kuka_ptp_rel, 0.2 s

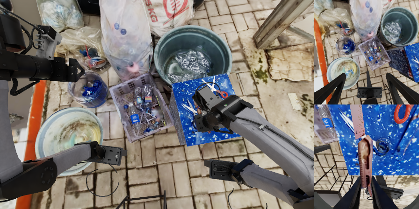R joints 40 83 58 -65 0 24, 177 -154 82, 0 1 -100, 29 -96 -1, 23. L joints 13 76 98 -84 8 10, 273 353 297, 46 -2 -89, 2 -100 3, 92. Camera 55 0 713, 29 9 -95, 12 -99 -6

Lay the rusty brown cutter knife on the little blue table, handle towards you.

R: PTP_REL {A1 7.23, A2 2.63, A3 0.11, A4 2.65, A5 0.04, A6 5.85}
R: GRIP(0.0)
